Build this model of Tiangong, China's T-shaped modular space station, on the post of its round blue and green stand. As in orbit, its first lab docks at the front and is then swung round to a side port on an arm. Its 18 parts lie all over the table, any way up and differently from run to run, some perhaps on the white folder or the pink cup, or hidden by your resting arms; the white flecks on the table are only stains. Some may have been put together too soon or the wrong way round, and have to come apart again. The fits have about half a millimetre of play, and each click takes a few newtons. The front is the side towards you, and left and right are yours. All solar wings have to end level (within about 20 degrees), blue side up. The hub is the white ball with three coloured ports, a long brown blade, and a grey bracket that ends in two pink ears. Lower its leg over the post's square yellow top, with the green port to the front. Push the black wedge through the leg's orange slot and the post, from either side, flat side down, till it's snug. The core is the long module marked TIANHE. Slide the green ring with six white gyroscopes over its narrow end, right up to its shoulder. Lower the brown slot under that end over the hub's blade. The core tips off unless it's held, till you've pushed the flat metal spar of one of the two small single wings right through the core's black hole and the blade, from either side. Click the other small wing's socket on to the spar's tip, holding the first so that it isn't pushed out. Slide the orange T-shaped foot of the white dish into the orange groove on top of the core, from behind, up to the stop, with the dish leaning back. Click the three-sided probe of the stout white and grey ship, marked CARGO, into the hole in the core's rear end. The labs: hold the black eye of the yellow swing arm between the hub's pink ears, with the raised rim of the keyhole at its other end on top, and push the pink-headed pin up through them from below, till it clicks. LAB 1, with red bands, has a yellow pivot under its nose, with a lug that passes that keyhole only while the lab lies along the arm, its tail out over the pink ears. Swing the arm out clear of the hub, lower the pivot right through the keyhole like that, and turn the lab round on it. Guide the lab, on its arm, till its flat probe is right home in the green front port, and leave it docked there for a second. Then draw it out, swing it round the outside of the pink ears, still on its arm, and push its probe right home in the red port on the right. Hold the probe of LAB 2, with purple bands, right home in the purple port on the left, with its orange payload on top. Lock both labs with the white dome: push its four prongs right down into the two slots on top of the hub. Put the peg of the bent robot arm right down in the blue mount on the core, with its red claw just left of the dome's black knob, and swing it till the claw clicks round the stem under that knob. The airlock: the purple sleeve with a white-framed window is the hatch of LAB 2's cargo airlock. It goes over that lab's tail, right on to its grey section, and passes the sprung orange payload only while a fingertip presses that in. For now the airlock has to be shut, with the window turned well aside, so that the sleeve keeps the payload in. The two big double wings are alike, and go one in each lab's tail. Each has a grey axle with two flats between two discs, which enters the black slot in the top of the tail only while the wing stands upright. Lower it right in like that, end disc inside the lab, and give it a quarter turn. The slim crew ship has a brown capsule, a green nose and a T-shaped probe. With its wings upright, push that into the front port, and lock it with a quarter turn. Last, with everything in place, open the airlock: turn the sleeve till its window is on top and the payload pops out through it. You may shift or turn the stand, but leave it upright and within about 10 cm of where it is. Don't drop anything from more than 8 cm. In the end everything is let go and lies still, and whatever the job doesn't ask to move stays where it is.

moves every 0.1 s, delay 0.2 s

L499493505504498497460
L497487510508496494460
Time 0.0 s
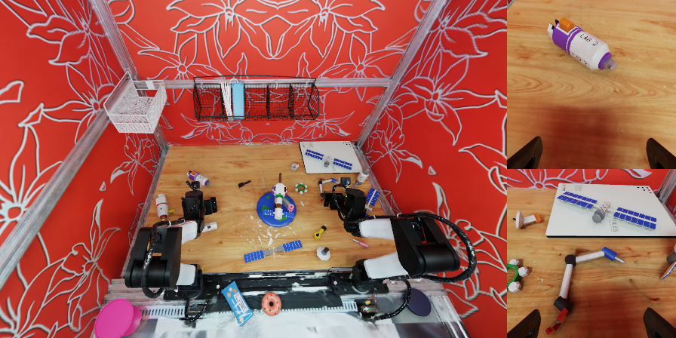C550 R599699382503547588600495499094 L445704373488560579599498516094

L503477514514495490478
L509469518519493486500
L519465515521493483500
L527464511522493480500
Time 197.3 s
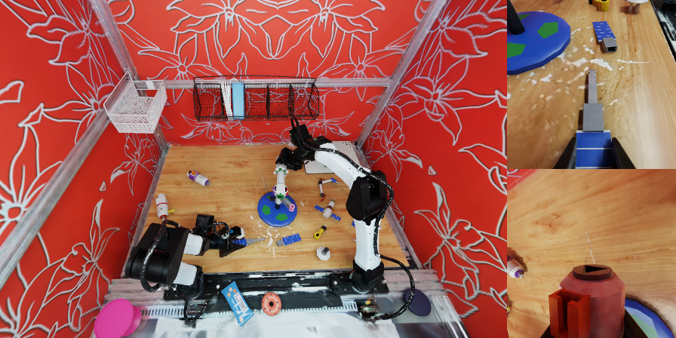C550 R536680407457583535587549490048 L495713328586549516518502402031

R493496495498499505490 L495462523497503502490
R493496495498499505490 L493462528495504503490
R493496495498499505490 L492462534494506503490
R493496495498499505490 L493462537494507503490
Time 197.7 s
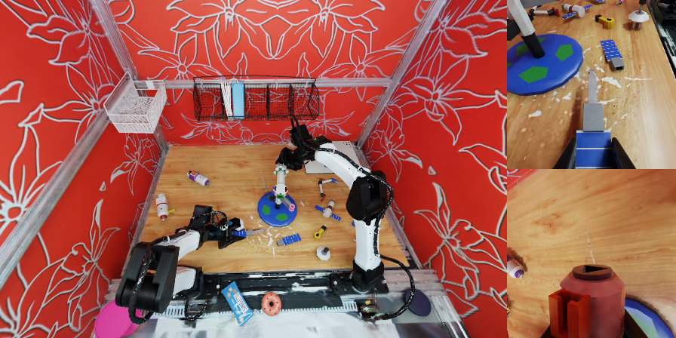C550 R536680407457583535587549490048 L494702335586548517516506402031

R493496495498499505490 L495463538494508502490
R493496495498499505490 L497463539495509502490
R493496495498499505490 L500467539494510501490
R493496495498499505490 L503469538494510501490
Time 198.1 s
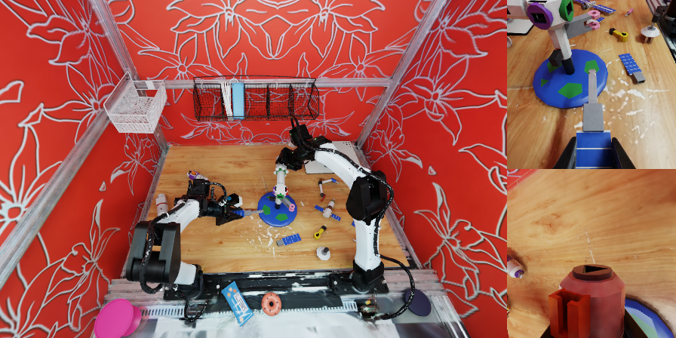C550 R536680407457583535587549490048 L492688351586550512511506401031

R493496495498499505490 L506476534494509500490
R493496495498499505490 L507481530494509500490
R493496495498499505490 L507486521494508500490
R493496495498499505490 L510490523494507500490
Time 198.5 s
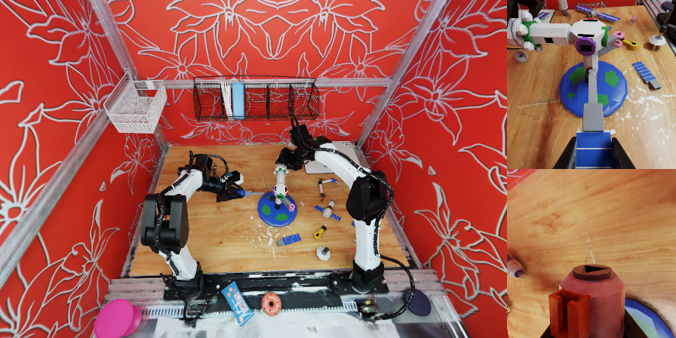C550 R536680407457583535587549490048 L493679368586551505502506400031

R493496495498499505490 L514493524494508499490
R493496495498499505490 L514495521495507499490
R493496495498499505490 L516500518495507499490
R493496495498499505490 L516502512494506499490
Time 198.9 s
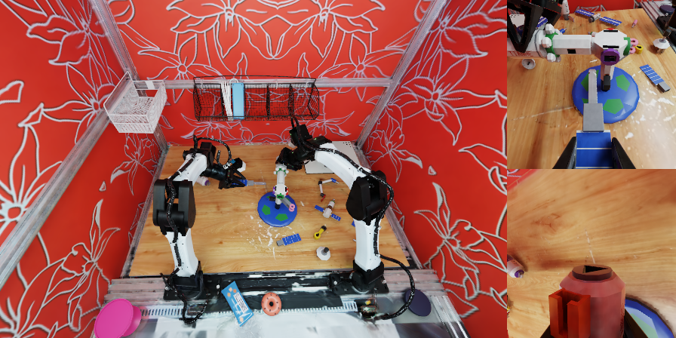C550 R536680407457583535587549490048 L495675379586551499496505400031

R493496495498499505490 L517501512495506498490
R493496495498499505490 L515502510496505498490
R493496495498499505490 L513502505496503499490
R493496495498499505490 L512501501496502499490
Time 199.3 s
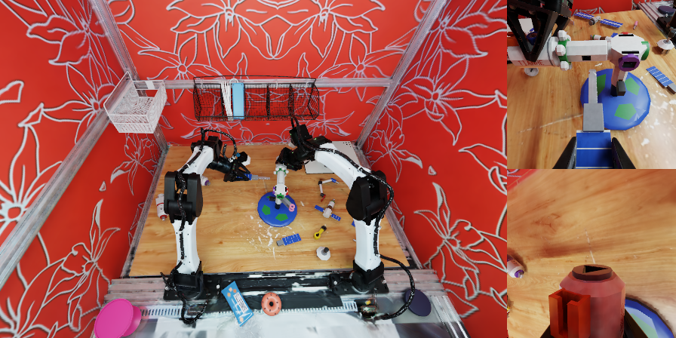C550 R536680407457583535587549490048 L500676386586551494490505401031

R493496495498499505490 L513501500496502499490
R493496495498499505490 L513501502497501499490
R493496495498499505490 L512502503497501499490
R493496495498499505490 L511502503496500499490
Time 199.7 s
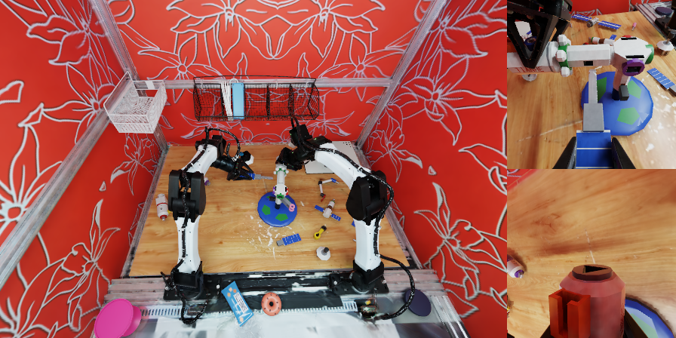C550 R536680407457583535587549490048 L503676387586550491488504401031

R493496495498499505490 L511502504497500499490
R493496495498499505490 L508502504497500499490
R493496495498499505490 L506501503
R493496495498499505490 L504501503
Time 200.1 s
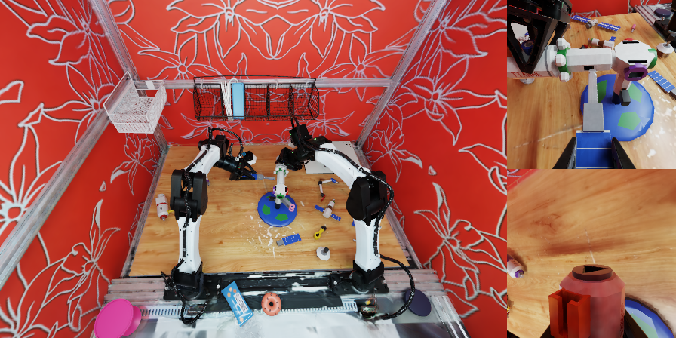C550 R536680407457583535587549490048 L506677387586550490487503401031

R493496495498499505490 L503501503
R493496495498499505490 L503501502
R493496495498499505490 L503501502
R493496495498499505490 L503501501497500500490
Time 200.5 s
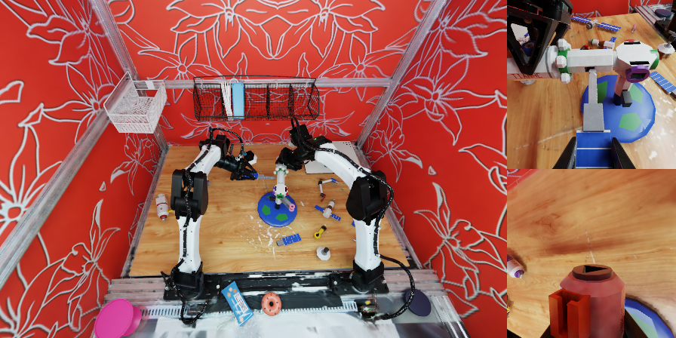C550 R536680407457583535587549490048 L506677388586549490487504401031

R493496495498499505490 L502501499
R493496495498499505490
R493496495498499505490 L500500498
R493496495498499505490
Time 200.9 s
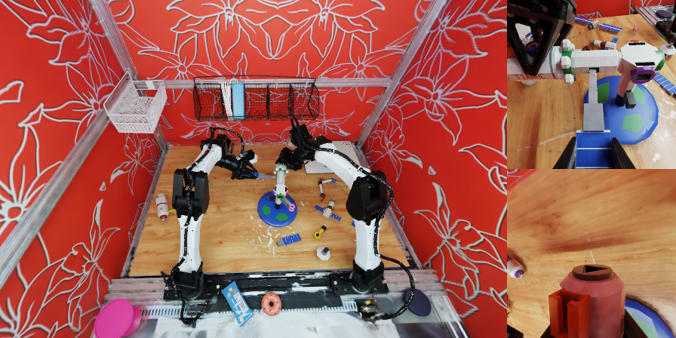C550 R536680407457583535587549490048 L507677389587549490487503401031

R493496495498499505490
R493496495498499505490
R493496495498499505490
R493496495498499505490
